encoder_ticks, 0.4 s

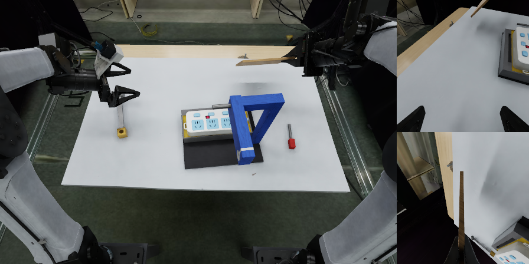R joints -11 115 93 -34 -35 75, 509 -232 158, 55 47 -68, -75 -7 -66, 6. L joints 16 122 86 -38 59 72, 459 212 110, 37 -79 -49, -90 -43 0, 94. Camera 58 1 574, 46 2 -89, 2 -100 -1
1921,3357,3103,1660,1650,2897,6,2229,3431,3026,1611,2723,2863,94

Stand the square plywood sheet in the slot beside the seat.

2013,3357,3242,1407,1734,2972,0,2229,3431,3026,1611,2723,2863,95
